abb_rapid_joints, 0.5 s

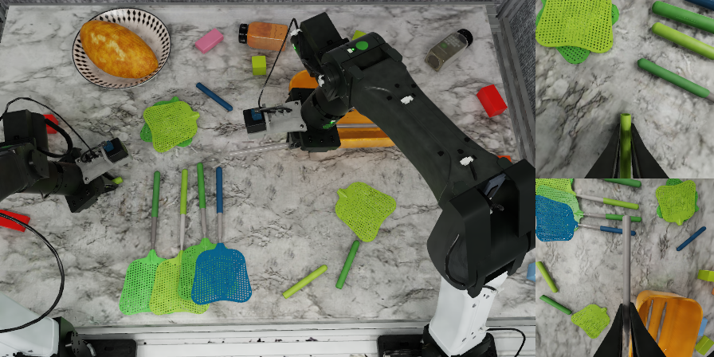R joints 27 114 102 -69 -18 -71, 345 -65 145, -2 34 -94, 99 17 4, 8. L joints 11 102 50 -28 29 71, 321 283 14, 24 -45 -86, -89 -46 -1, 12. Camera 6 -4 850, 36 -2 -93, -2 -100 2
T_ROB_R: MoveAbsJ [27.1,113.8,102.4,-69.5,-18.4,-71.1], vmax, fine, tool0;
T_ROB_R: g_MoveTo 8.3;
T_ROB_L: MoveAbsJ [11.1,101.6,50.0,-28.3,29.2,71.1], vmax, fine, tool0;
T_ROB_L: g_MoveTo 12.3;

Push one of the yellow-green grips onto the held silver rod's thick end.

T_ROB_R: g_MoveTo 0.0;
T_ROB_L: MoveAbsJ [-14.3,68.0,30.7,-5.7,7.8,64.4], vmax, fine, tool0;
T_ROB_L: g_MoveTo 8.4;
